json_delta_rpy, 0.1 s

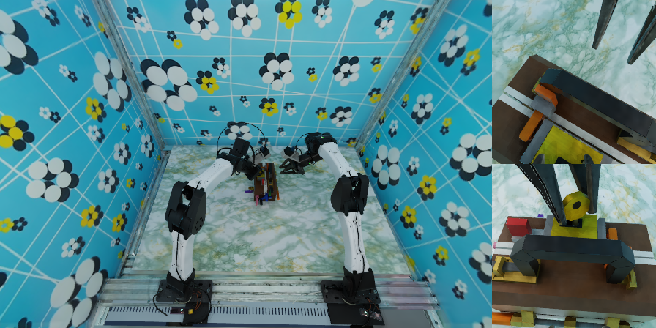R 469 -90 146, -7 84 -53, 100 9 1, 28. L 457 16 152, 34 -61 -71, -87 -49 1, 25. Camera -118 69 883, 64 1 -77, 1 -100 -1

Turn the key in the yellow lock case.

{"left": {"position": {"x": -0.1, "y": -0.1, "z": 0.0}, "rotation": {"roll": 0.0, "pitch": 0.2, "yaw": 3.9}, "grip": 0.20}}
